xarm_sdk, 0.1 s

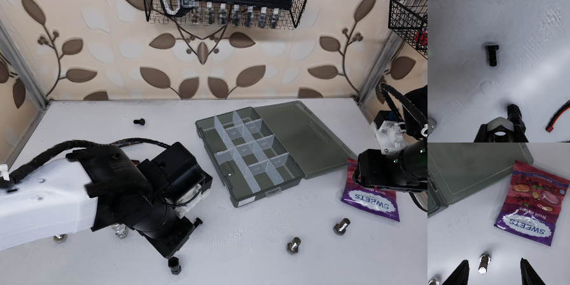R 296 -345 142, 40 -6 -91, -14 -99 0, 50. L 211 57 93, 16 -14 -98, -69 -73 -1, 23. Camera 10 -13 571, 68 -2 -74, -3 -100 0
right.set_servo_cartesian([296.0, -345.0, 141.8, 179.9, -24.0, -8.0])
right.set_gripper_position(449)
left.set_servo_cartesian([211.4, 56.5, 93.0, -179.6, -12.2, -43.4])
left.set_gripper_position(208)

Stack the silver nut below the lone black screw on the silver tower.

right.set_servo_cartesian([296.3, -344.9, 142.0, 180.0, -23.9, -8.0])
right.set_gripper_position(447)
left.set_servo_cartesian([219.3, 100.2, 110.0, -179.7, -12.7, -41.4])
left.set_gripper_position(99)
